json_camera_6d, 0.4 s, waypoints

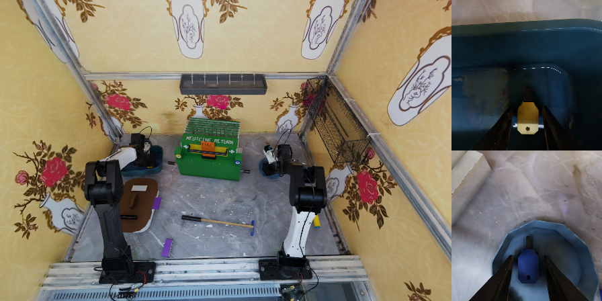R 229 94 1065, -21 12 97, 93 -28 24, 47. L -418 67 1081, -3 26 96, 100 -4 4, 45. Camera 895, 1 -64 -77
{"right": {"position": [0.229, 0.094, 1.065], "rotation": [-0.296, -0.954, 0.053, 0.931, -0.276, 0.238], "gripper": 0.047}, "left": {"position": [-0.418, 0.067, 1.081], "rotation": [-0.048, -0.964, 0.261, 0.998, -0.039, 0.039], "gripper": 0.045}}

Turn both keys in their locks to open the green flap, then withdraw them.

{"right": {"position": [0.229, 0.094, 1.065], "rotation": [-0.296, -0.954, 0.052, 0.931, -0.276, 0.238], "gripper": 0.003}, "left": {"position": [-0.418, 0.067, 1.082], "rotation": [-0.048, -0.964, 0.261, 0.998, -0.039, 0.039], "gripper": 0.000}}
